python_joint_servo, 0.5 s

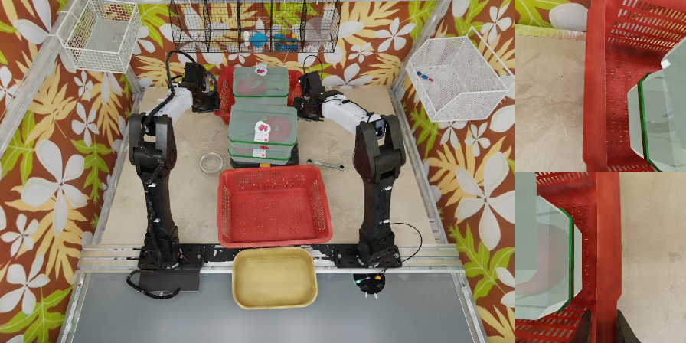R joints 20 121 96 -29 3 30, 514 -126 100, 57 15 -81, -11 -96 -25, 18. L joints -8 125 103 -33 11 -10, 547 198 102, 52 -27 -81, -9 -96 25, 16. Camera -185 27 887, 49 1 -87, 0 -100 -1
right.servo_j([0.352, 2.108, 1.667, -0.500, 0.054, 0.531])
right.gripper.move(0.018)
left.servo_j([-0.135, 2.178, 1.792, -0.579, 0.195, -0.175])
left.gripper.move(0.016)

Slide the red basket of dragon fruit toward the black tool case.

right.servo_j([0.326, 2.068, 1.633, -0.517, -0.016, 0.424])
right.gripper.move(0.014)
left.servo_j([-0.166, 2.045, 1.612, -0.532, 0.131, -0.264])
left.gripper.move(0.011)
